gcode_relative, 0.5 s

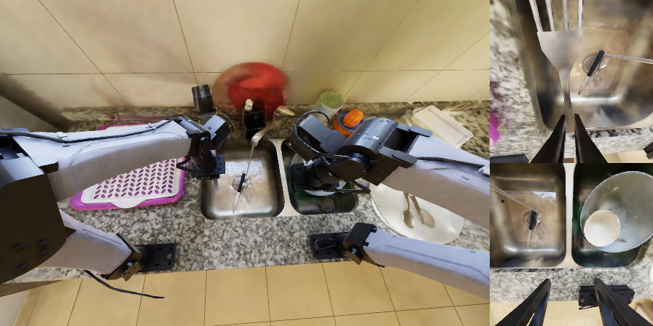R 178 -177 136, 15 -4 -99, 3 -100 5, 64. L 240 95 40, -5 -9 -99, 7 -99 9, 13. Camera 49 12 562, 42 -5 -91, -5 -100 3

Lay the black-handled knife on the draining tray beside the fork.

T1 G91 G1 X-12.4 Y86.9 Z-106.1 A-0.8 B0.2 C-5.6 S41.7
T2 G91 G1 X27.2 Y115.6 Z48.9 A0.3 B1.4 C1.7 S0.0
